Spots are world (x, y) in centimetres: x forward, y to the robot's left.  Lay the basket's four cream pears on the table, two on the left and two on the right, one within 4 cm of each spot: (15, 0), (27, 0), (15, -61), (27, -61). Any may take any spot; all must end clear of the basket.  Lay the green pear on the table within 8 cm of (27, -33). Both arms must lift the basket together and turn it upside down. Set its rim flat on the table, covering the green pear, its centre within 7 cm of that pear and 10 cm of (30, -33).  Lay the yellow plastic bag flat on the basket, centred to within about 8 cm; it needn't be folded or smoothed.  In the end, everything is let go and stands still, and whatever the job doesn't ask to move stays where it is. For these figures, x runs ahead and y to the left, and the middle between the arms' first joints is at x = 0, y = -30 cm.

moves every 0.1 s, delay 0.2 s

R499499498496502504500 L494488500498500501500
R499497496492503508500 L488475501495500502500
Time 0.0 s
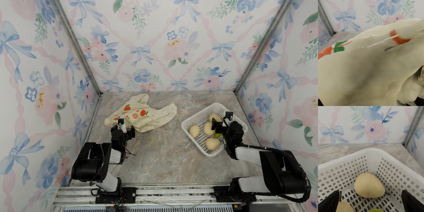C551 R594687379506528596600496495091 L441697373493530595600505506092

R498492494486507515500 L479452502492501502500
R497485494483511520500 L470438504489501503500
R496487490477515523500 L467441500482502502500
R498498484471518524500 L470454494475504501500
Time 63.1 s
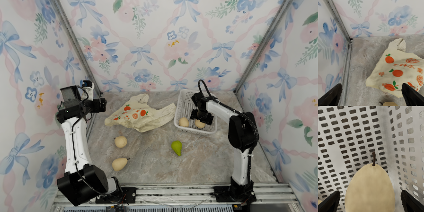C551 R568706386517597518590493456090 L414641374500559580600502499092

R500515497
R500515496497499499500
R500514496497499499500
R500509497
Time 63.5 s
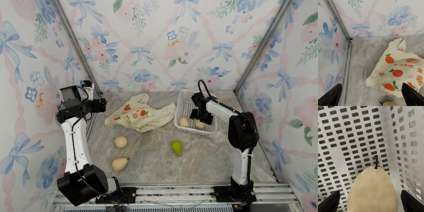C551 R568708386516597519590493457090 L414641374500559580600502499092

R500503499
hold
hold
hold
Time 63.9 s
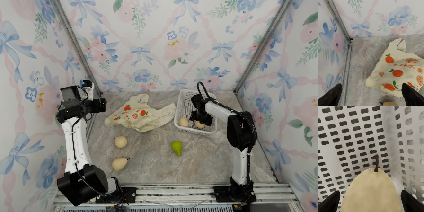C551 R568710386517597517590492457090 L414641374500559580600502499092

hold
R500499499500500500495
R500499499500500500495
R500499500500500500490
R500499500500500500490
R500499500500500500490
R500499500500500500490
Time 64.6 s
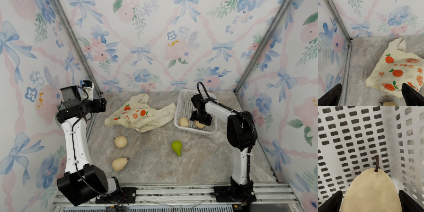C551 R568710385517597517590492457080 L414641374500559580600502499092

R500500500500500500490
R500499500500500500490
R499499500500500500490
R500499500500500500490
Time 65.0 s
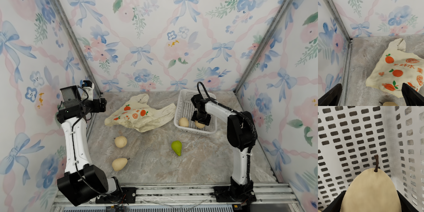C551 R568710385517597517590492457064 L414641374500559580600502499092

R500499500500500500490
R500499500500500500495
R499499500500500500495
R498485498500500500495
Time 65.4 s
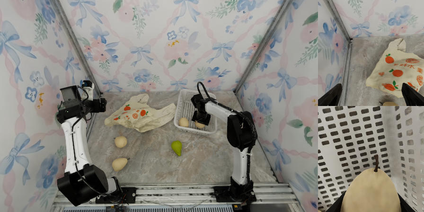C551 R568710385517597517590492457061 L414641374500559580600502499092

R497470497500500500505
R496446495502501500500
R494425495504501501500
R493409488505501501500
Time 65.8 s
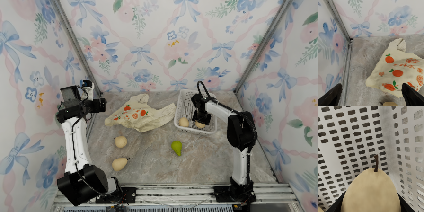C551 R569708385518597515590490458061 L414641374500559580600502499092

R494401482505501501500
R505415461
R517433443
R530460423497501498500
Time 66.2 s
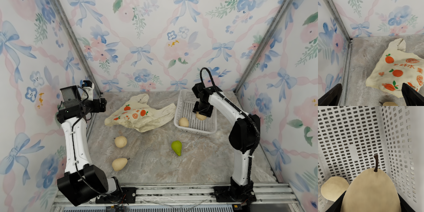C551 R565683385515596522591496458061 L414641374500559580600502499092

R535478417497501498500
R537495416498501498500
R536502423
R535512429501502499500
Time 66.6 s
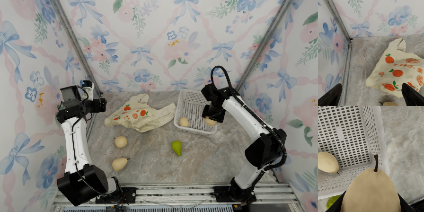C551 R573671362516597519591493458061 L414641374500559580600502499092

R534518434502502500500
R531527439503503500500
R530534441503503500500
R525542451503503500500
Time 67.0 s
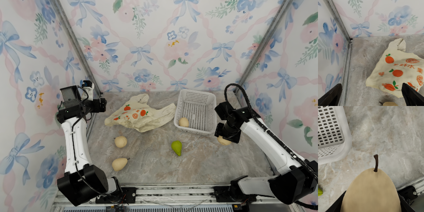C551 R586676336517597515590491457061 L414641374500559580600502499092

R521547461503504500500
R513550481503503501500
R507551497504502501500
R502542509506500501500
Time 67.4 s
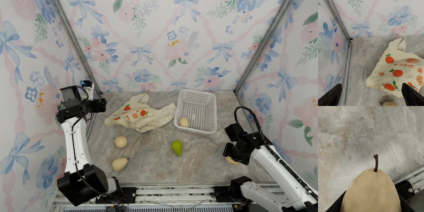C551 R595690317519597513588489453061 L414641374500559580600502499092

R499534515507499502500
R498524516508499502500
R497520515507500502500
R497512512506500501500
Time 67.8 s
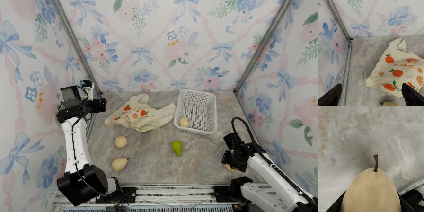C551 R597705314519597512587489452061 L414641374500559580600502499092

R497506510504500501500
R498502508504500501500
R499501505503501501500
R499500504503500501500
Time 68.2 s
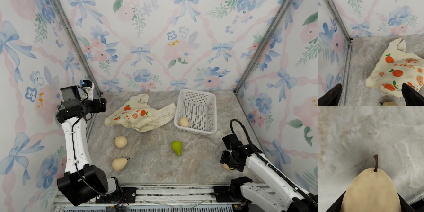C551 R596709317519597514587490452061 L414641374500559580600502499092

R499500503
R499500502
hold
hold
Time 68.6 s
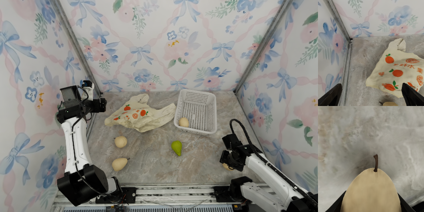C551 R596709317519597516587491452061 L414641374500559580600502499092

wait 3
R499503500
R499506500
R499507500
R500507500
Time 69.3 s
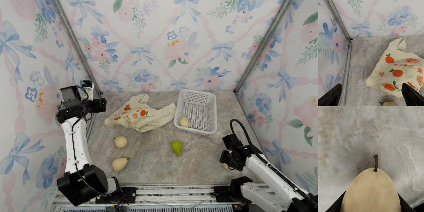C551 R596710317518597517587492452061 L414641374500559580600502499092

R500505501500501500528
R500505501499501500528
R499501501499500500518
R500499500
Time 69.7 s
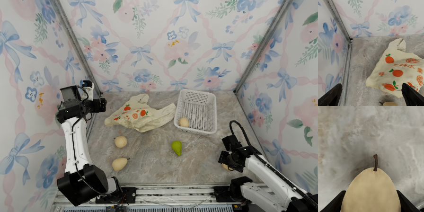C551 R596711317518597517587492452088 L414641374500559580600502499092

R498484498
R497470497
R495447496
R494432494
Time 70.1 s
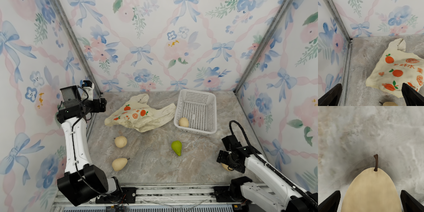C551 R596709317518597517588492453089 L414641374500559580600502499092

R489435500496497502500
R486445506493493504500
R477461524491483507500
R468472541490473510500
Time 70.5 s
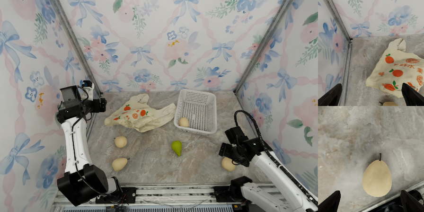C551 R592687322514596524590498456089 L414641374500559580600502499092

R461478554494466513500
R459480561498462516500
R457482564504459517500
R456484566507458518500
